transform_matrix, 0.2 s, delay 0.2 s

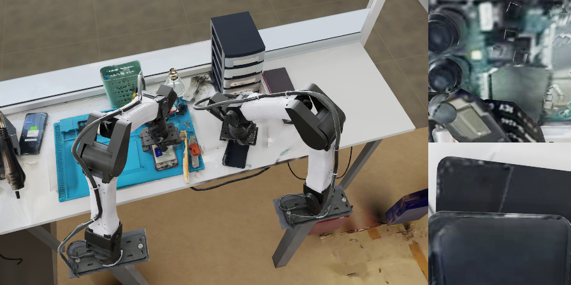R 278 -143 17, 20 -13 -97, -41 -91 4, 70. L 303 108 16, -1 -2 -100, 3 -100 2, 75. Camera -341 85 1106, 50 -11 -86, -23 -97 0
right matrix: 0.888 -0.412 0.204 0.278 -0.393 -0.910 -0.131 -0.143 0.239 0.036 -0.970 0.017; gripper: 0.070
left matrix: 1.000 0.028 -0.008 0.303 0.028 -0.999 -0.017 0.108 -0.009 0.016 -1.000 0.016; gripper: 0.075

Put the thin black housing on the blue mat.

right matrix: 0.864 -0.414 0.285 0.279 -0.413 -0.908 -0.068 -0.138 0.287 -0.059 -0.956 0.058; gripper: 0.055
left matrix: 0.998 0.027 0.065 0.307 0.031 -0.998 -0.063 0.110 0.063 0.064 -0.996 0.052; gripper: 0.055
